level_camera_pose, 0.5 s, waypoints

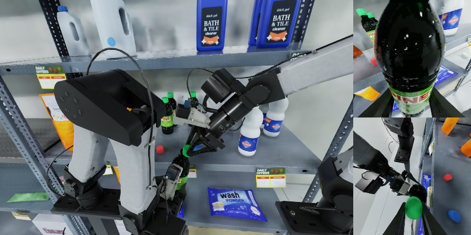R 23 274 346, -70 71 -2, -6 -4 100, 30. L -24 419 360, 41 17 89, 87 22 -45, 60. Camera 420, -2 45 90, 100 5 0
R506569336430571498494496600030 L494605340541517589587522455060

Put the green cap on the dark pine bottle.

R507563336428566519525499597000 L495603340542514590587520456019
